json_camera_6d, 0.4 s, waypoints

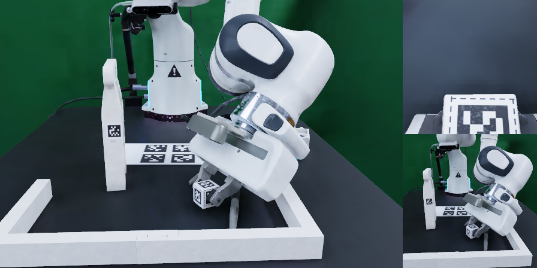R 11 84 565, -62 77 -13, -50 -26 83, 29. Camera 279, 1 -95 -30
{"arm": {"position": [0.011, 0.084, 0.565], "rotation": [-0.605, -0.581, -0.544, -0.498, -0.257, 0.828], "gripper": 0.029}}

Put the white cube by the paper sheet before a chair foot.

{"arm": {"position": [-0.024, 0.035, 0.586], "rotation": [-0.655, -0.599, -0.460, -0.366, -0.281, 0.887], "gripper": 0.024}}
